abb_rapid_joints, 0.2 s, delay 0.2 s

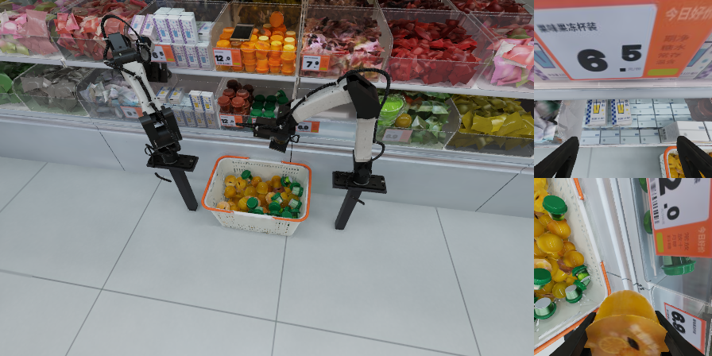R joints 91 102 70 -52 39 9, 103 -62 476, 63 9 -77, 77 -21 60, 56. L joints 41 40 65 -67 34 26, 192 442 686, 83 -2 -55, -2 -100 1, 94. Camera -677 -130 1198, 62 10 -78, 15 -99 -1
T_ROB_R: MoveAbsJ [90.5,102.0,69.9,-51.6,39.1,8.6], vmax, fine, tool0;
T_ROB_R: g_MoveTo 56.1;
T_ROB_L: MoveAbsJ [40.8,40.2,64.7,-66.7,34.0,26.1], vmax, fine, tool0;
T_ROB_L: g_MoveTo 94.0;

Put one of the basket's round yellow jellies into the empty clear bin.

T_ROB_R: MoveAbsJ [87.4,85.9,64.7,-63.6,50.1,6.3], vmax, fine, tool0;
T_ROB_R: g_MoveTo 53.1;
